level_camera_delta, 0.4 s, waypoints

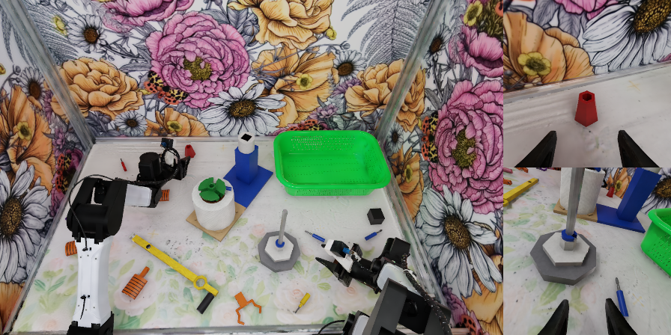R 201 800 369, -74 36 56, 51 -24 83, 36. L -256 821 749, 32 27 91, 95 -2 -32, 59. Camera 876, 0 76 65, 100 0 0

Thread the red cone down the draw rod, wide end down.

R500500500500500500501 L505513516502502502501
